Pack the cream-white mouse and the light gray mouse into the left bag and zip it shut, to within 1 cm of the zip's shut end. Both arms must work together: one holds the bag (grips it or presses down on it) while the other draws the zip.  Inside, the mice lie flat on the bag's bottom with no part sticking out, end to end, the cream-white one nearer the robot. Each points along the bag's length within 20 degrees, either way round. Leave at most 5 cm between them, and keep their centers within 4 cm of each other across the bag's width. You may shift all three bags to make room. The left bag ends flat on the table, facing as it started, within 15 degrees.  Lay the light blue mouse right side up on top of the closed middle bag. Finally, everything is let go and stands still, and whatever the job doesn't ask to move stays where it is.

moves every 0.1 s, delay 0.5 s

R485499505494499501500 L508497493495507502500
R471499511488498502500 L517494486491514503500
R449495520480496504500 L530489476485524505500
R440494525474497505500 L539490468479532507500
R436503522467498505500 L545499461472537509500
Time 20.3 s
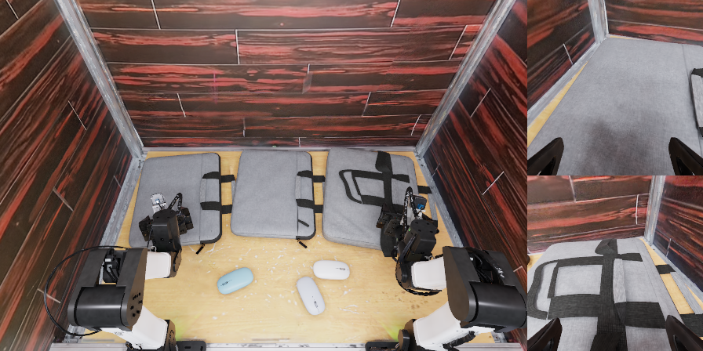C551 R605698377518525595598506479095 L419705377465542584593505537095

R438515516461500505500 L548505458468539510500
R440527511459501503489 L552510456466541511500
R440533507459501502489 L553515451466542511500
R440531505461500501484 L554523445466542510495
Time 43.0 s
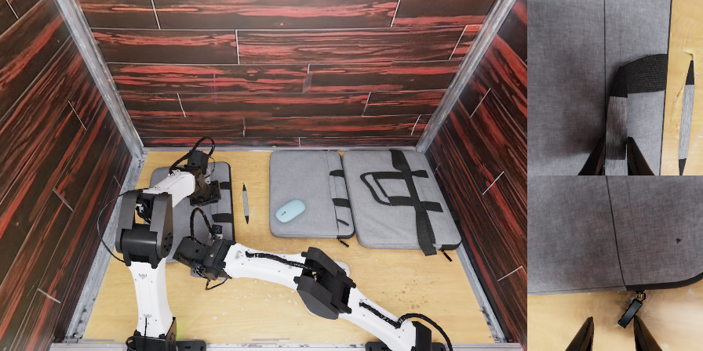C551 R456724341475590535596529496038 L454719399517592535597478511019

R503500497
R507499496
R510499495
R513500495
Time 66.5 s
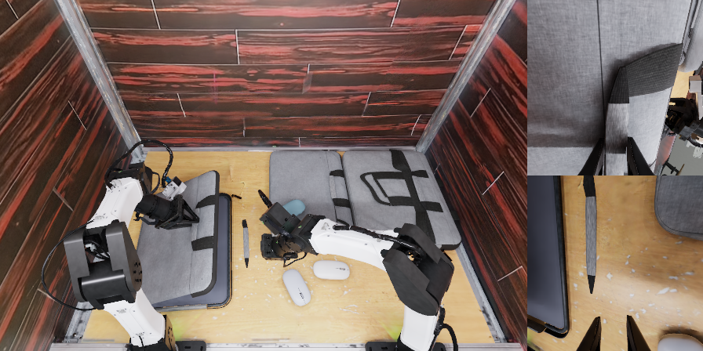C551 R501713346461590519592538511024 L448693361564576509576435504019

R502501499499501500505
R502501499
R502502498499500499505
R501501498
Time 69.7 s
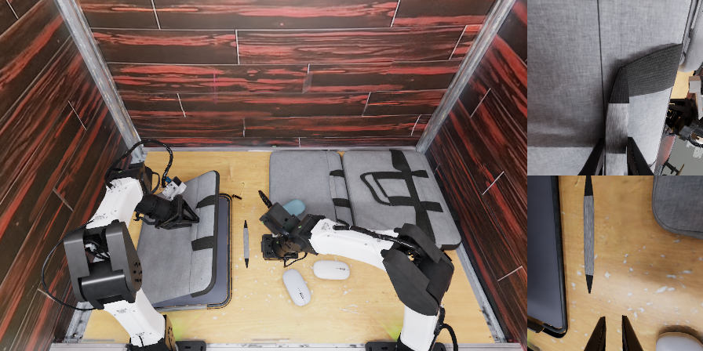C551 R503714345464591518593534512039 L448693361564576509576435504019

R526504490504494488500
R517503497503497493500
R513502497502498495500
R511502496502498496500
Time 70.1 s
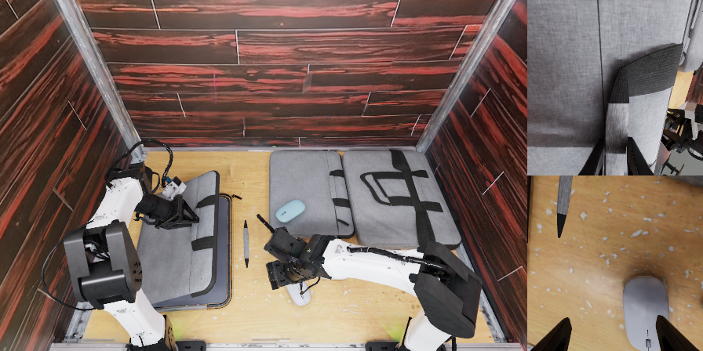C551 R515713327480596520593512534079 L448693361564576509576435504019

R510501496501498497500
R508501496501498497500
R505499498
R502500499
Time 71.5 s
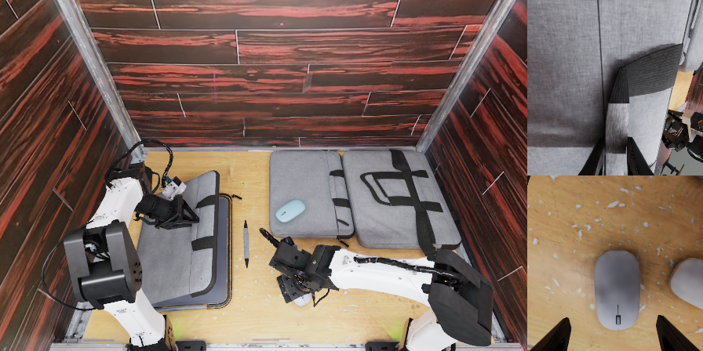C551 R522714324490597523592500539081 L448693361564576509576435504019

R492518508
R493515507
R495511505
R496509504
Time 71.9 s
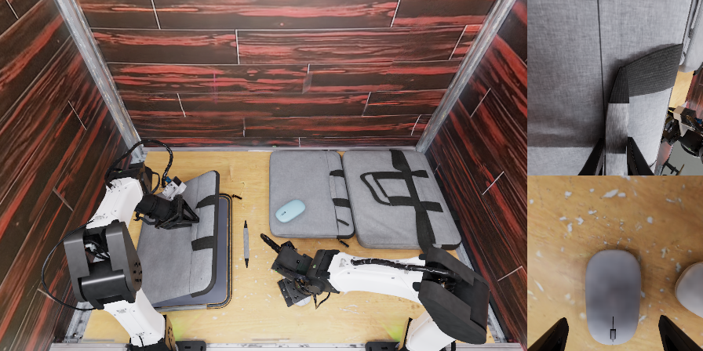C551 R523720325490597523591499543083 L448693361564576509576435504019

R497508502
R498508502
R499508502497501500495
R499508502497501500495
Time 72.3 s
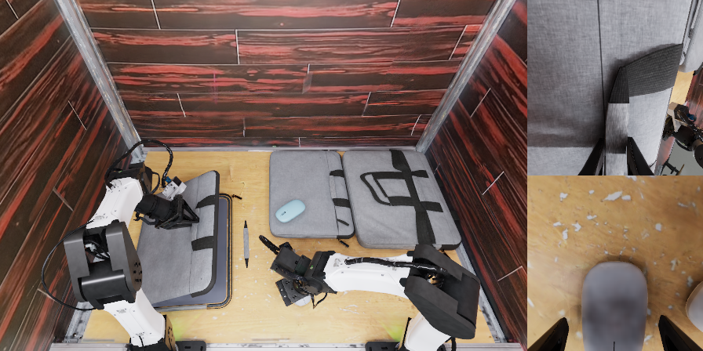C551 R522724327489596524590500544083 L448693361564576509576435504019

R499507501498501500490
R497503501499501501490
R497500501500500501490
R498499500500500501490
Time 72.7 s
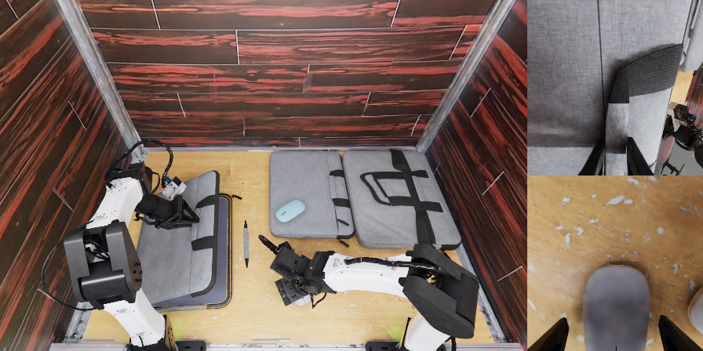C551 R521724327488596524590500544082 L448693361564576509576435504019

R499499500500500500490
R499499501500501500490
R499499501500501500490
R499499501500501500490
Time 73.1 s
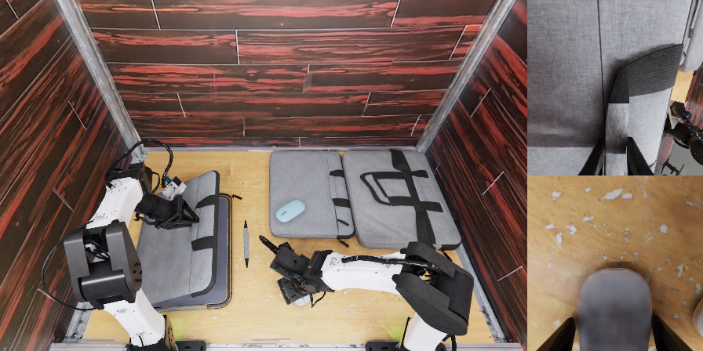C551 R522726327489597522590501543069 L448693361564576509576435504018

R499499501500500500495
R499499501500500500495
R500499500500500500495
R500499500500500500505
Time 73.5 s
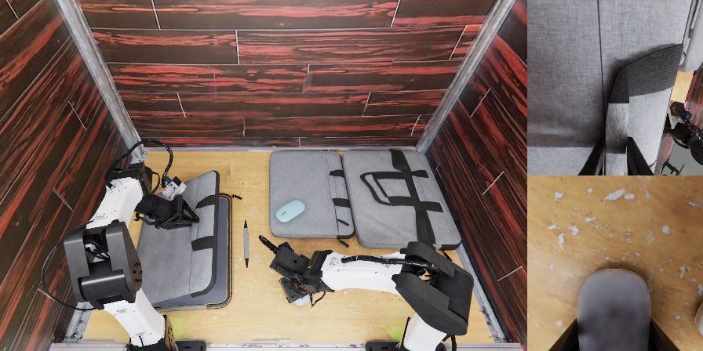C551 R521726327488597522590501543057 L448693361564576509576435504018

hold
hold
R500489500500501501500
R500479500499502502500
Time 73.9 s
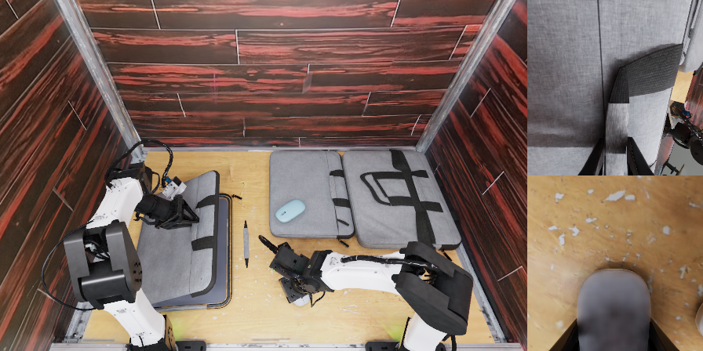C551 R521726327489597522590501543057 L448693361564576509576435504018

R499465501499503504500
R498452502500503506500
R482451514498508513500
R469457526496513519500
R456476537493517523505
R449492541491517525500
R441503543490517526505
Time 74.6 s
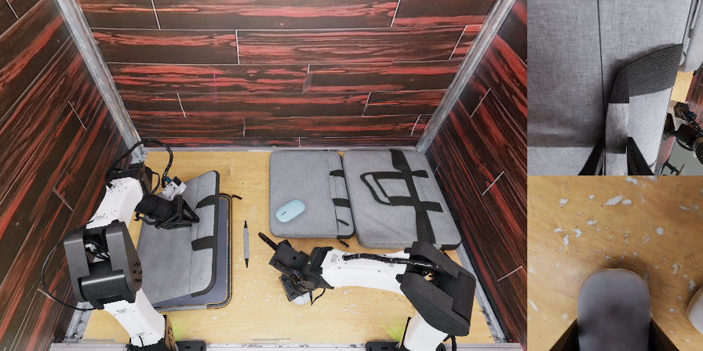C551 R521720328488597521591503542056 L448693361564576509576435504018

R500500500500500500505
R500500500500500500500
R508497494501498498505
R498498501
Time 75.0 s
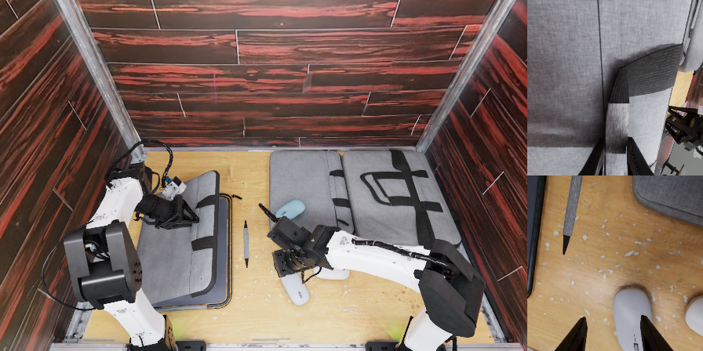C551 R510709340471593522594522527048 L448693361564576509576435504018

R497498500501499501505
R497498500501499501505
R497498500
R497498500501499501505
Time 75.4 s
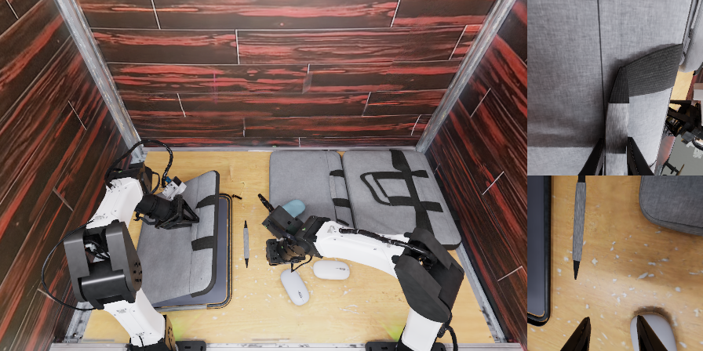C551 R507711343469593519594528520042 L448693361564576509576435504018

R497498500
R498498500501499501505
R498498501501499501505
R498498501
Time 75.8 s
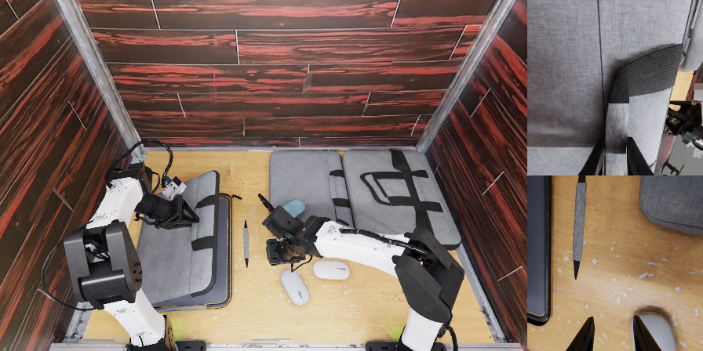C551 R507711343469593519594528520036 L448693361564576509576435504018

R499499500501500501505
hold
R500499500500500500505
R501500499500500500505
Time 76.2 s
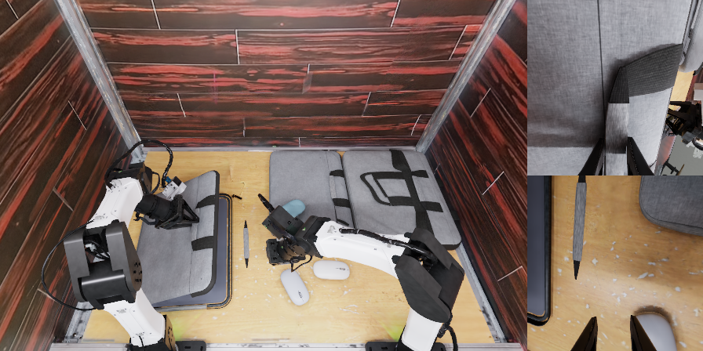C551 R506711343468593520594528520030 L448693361564576509576435504018

hold
R501500499500500500505
hold
R501500499500500500505
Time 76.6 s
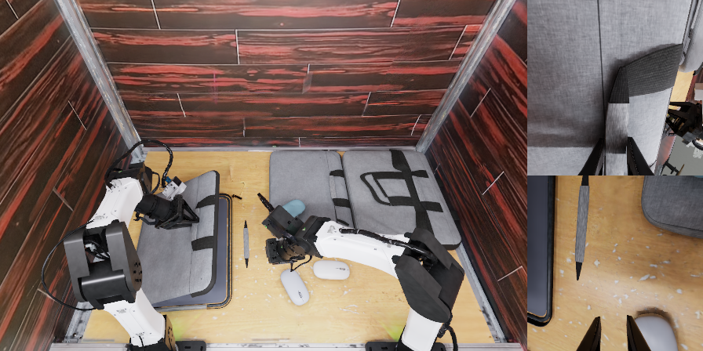C551 R506711343468592520594528521024 L448693361564576509576435504018

R501500499500500500505
hold
R501500499500500500505
hold
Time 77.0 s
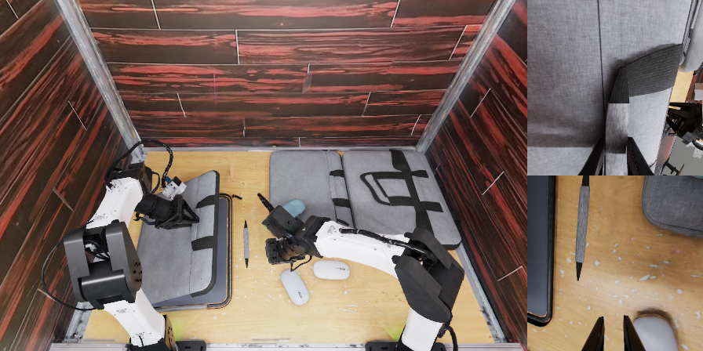C551 R506711343468592520594528521018 L448693361564576509576435504018

R501500499500500499505
R501499499500500500505
R500499500
R500499500500500500505
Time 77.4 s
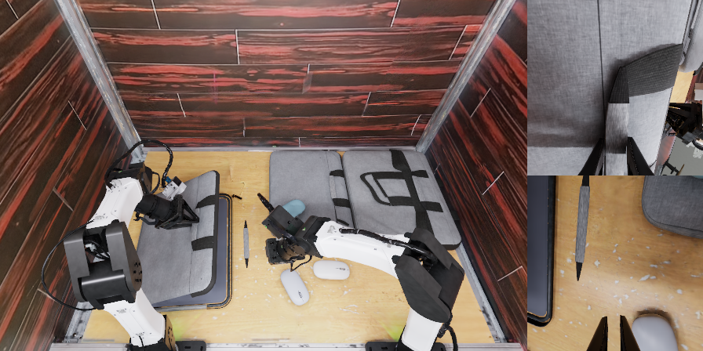C551 R506711343468592520594528521012 L448693361564576509576435504018

R500499500
R500500500500500500505
R500499500500500500505
hold
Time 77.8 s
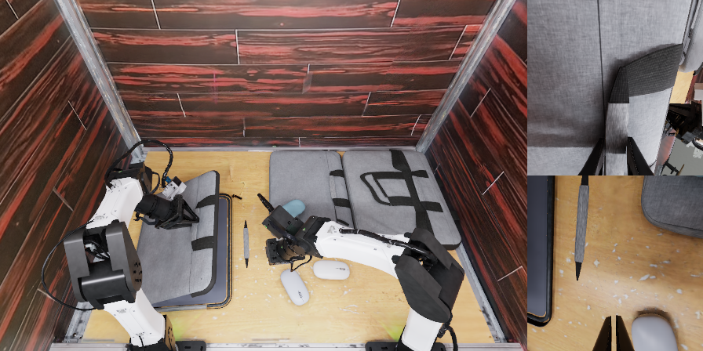C551 R506711343468592520594528521006 L448693361564576509576435504018

R500500500500500500505
hold
hold
hold
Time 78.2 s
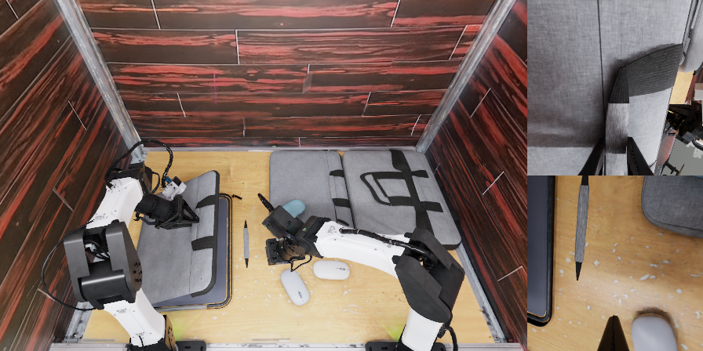C551 R506711343468592520594528521000 L448693361564576509576435504018

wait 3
R507500492501498496540
R513500484501496493540
R524503473502492488540
R532506465503490484540
R539510462504489481532
R541512462504488480513
R536512471504490482500
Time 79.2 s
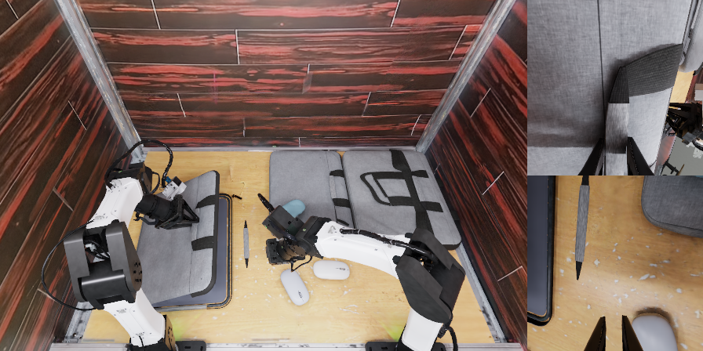C551 R507710342468593520594527522039 L448693361564576509576435504018

R531510478504493484500
R521507489503496489500
R514505496502498492500
R509503501502500495500
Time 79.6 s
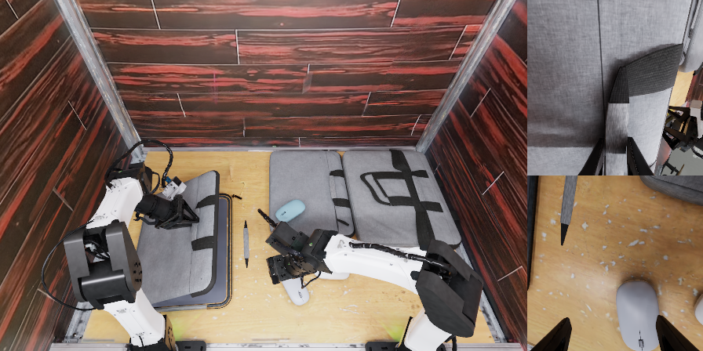C551 R515711329478596519593514534079 L448693361564576509576435504018

R507503501501500496500
R507503500501500496500
R506503500501500496500
R506503500500500497500
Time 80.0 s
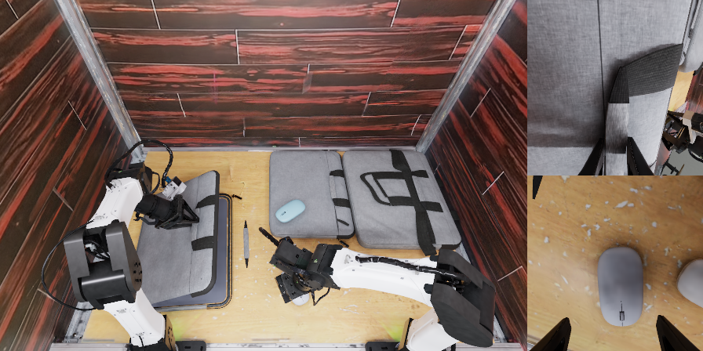C551 R521713324486597520591504540079 L448693361564576509576435504018

R504503499
R503503499
R501502500
hold
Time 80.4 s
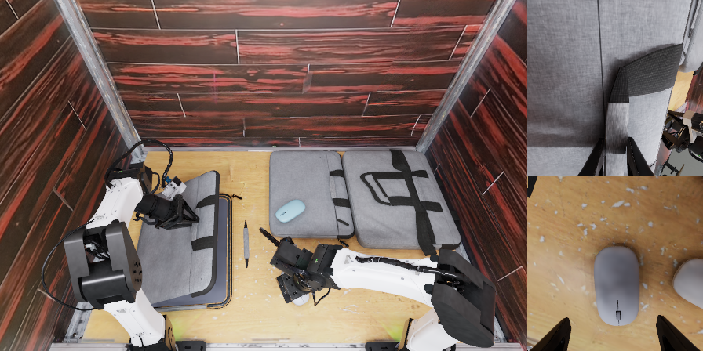C551 R522713324488597521591502540079 L448693361564576509576435504018

hold
hold
R498512503500498500500
R496523506500496500500
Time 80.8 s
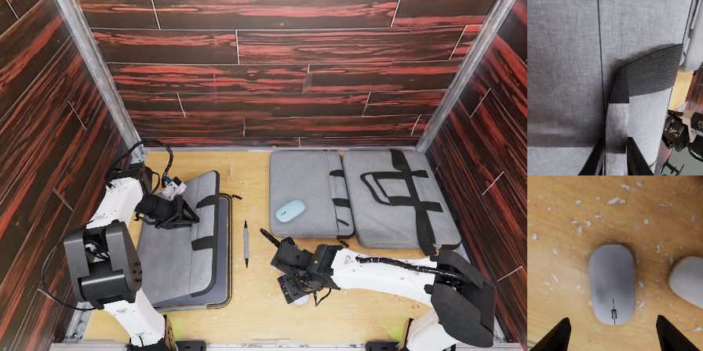C551 R523713324490597521591501541079 L448693361564576509576435504018

R495531508500496500500
R492531510500496500500
R490524511501498503500
R489519511501499504500
R491514508501500504500
R493511507500500503500
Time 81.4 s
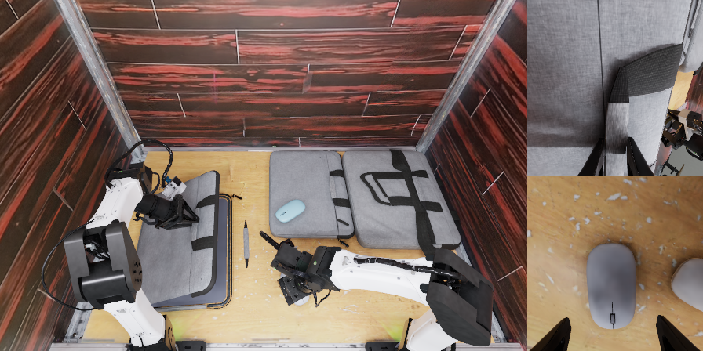C551 R523718324491598520590499544079 L448693361564576509576435504018

R494507505
R496505504
R497504503
R498504502
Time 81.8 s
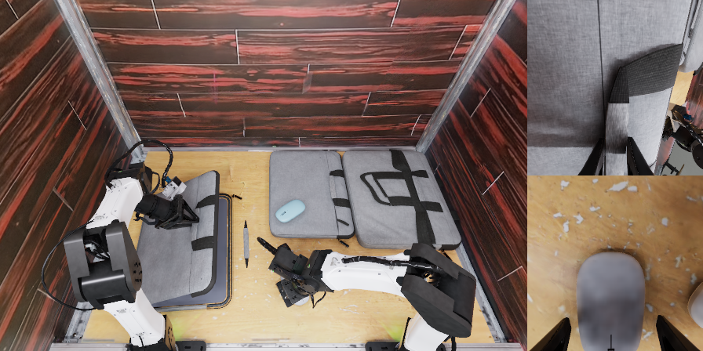C551 R522725326491597521589498546079 L448693361564576509576435504018

R498504502499501501492
R498504502499501501492
R498504501499501501484
R498502501499500501484
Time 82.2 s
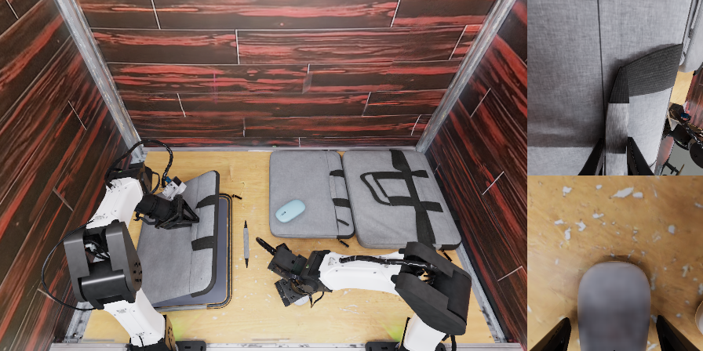C551 R521726326490597522589499546079 L448693361564576509576435504018

R498500500499500501484
R499500500499500501484
R499500499499500501484
R500500500500500501492
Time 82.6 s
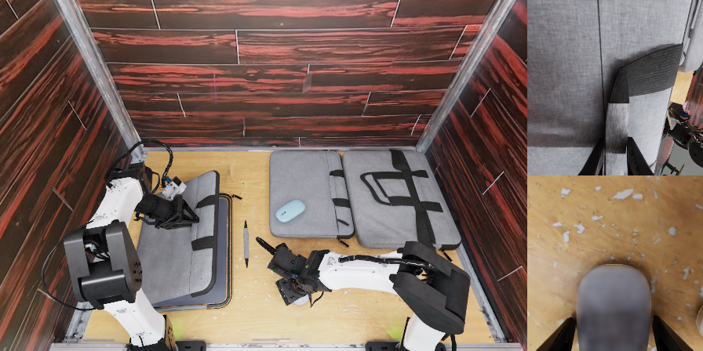C551 R521727327490597522589499546067 L448693361564576509576435504018

R500500500500500500492
R500500500500500500492
hold
hold
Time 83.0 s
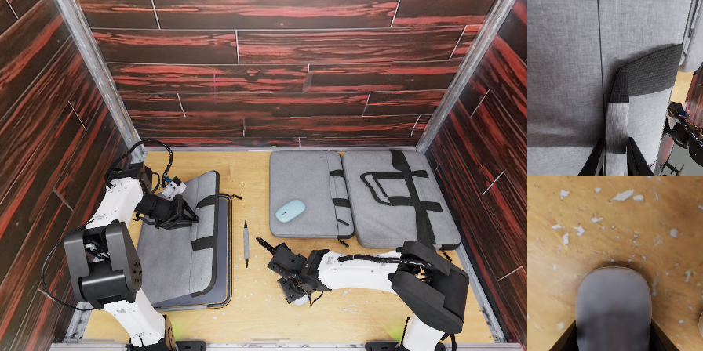C551 R521727327490597521589500546057 L448693361564576509576435504018

hold
R500498500
R500496500
R500493500
R500490500
R500488500
R500485500
R499485501
R498486501
R497486501
R496486502
R496486502
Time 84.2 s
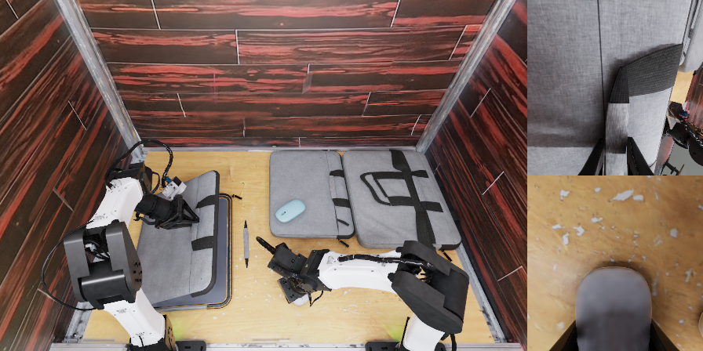C551 R521727327490597521589500546057 L448693361564576509576435504018

R496486502
R496487502
R496491502
R498496501
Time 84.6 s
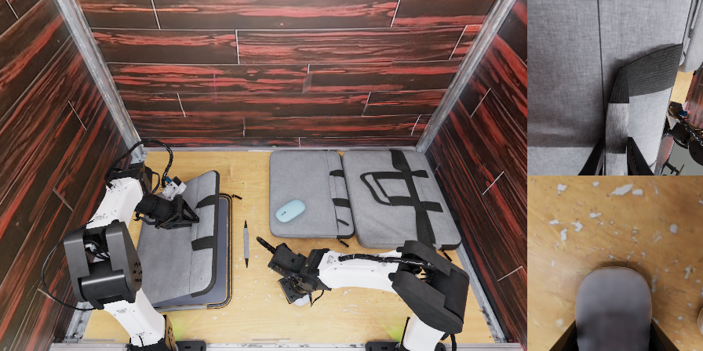C551 R521727326490598520589500546057 L448693361564576509576435504018

hold
hold
hold
hold
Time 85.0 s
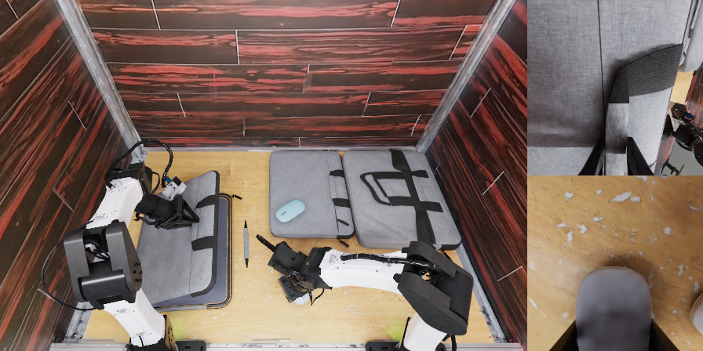C551 R520723327489597520589500546057 L448693361564576509576435504018

R499493502500502502490
R498486502499503504490
R489484508498506508490
R481485514497509512490
R469490523495513517490
R460494528493516520490
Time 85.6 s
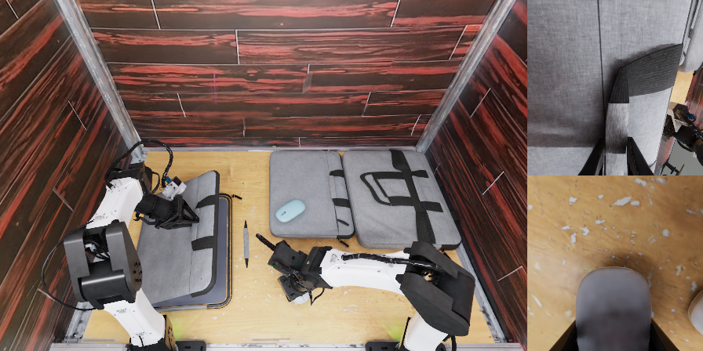C551 R521723327489597520589500546057 L448693361564576509576435504018

R452497532492517523490
R449499533491517524490
R448498533491518525490
R446496535491518526490
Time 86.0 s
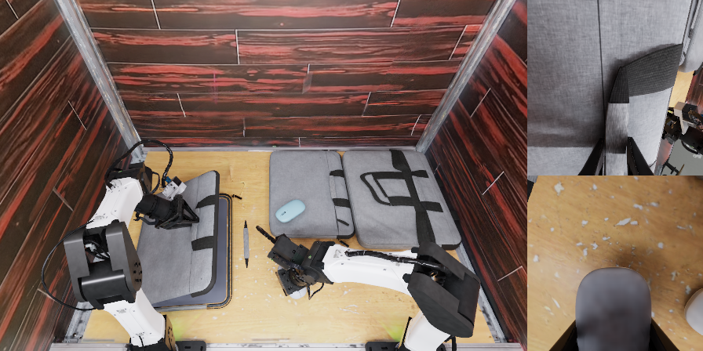C551 R516717331482596521591509540057 L448693361564576509576435504018

R445497535492517525490
R444498535492515524490
R443501534494510517490
R443504532496506511490
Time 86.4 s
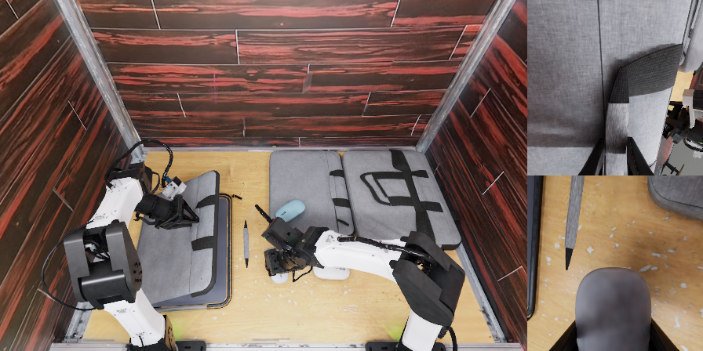C551 R505716340468592521593527525057 L448693361564576509576435504018

R444506531497503507490
R449511527497502503490
R459515520496501501490
R466518513496500499490
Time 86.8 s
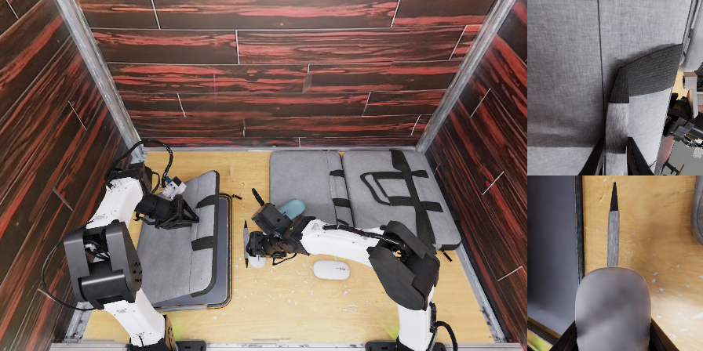C551 R488714352452585522587548506057 L448693361564576509576435504018

R471524502495499498490
R470527495496499498490
R475530491496499498490
R479530491497499499490
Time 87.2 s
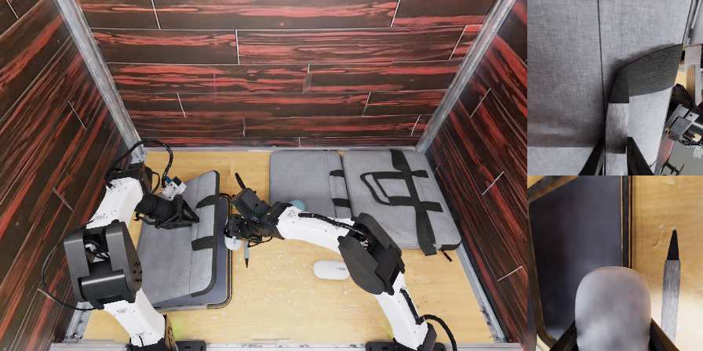C551 R471712366446580526583555503057 L448693361564576509576435504018

R483523492
R486518495
R490514498
R492513500
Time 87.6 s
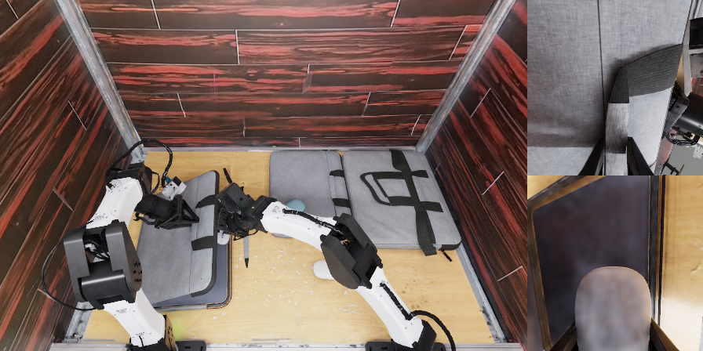C551 R463717368448582524584554502057 L448693361564576509576435504018

R492513500
R492513500
R492513500499500501516
R494512499499500500516
